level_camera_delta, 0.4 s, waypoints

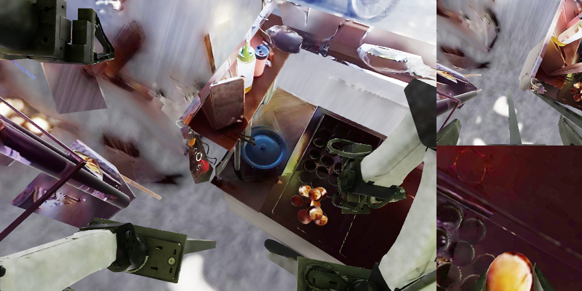R 328 747 117, 36 93 -3, -4 -1 -100, 40. L -227 247 256, 10 89 43, 99 -3 -17, 92. Camera 829, -9 92 38, 100 9 0

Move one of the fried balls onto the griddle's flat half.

R672501497499493500499 L500500500
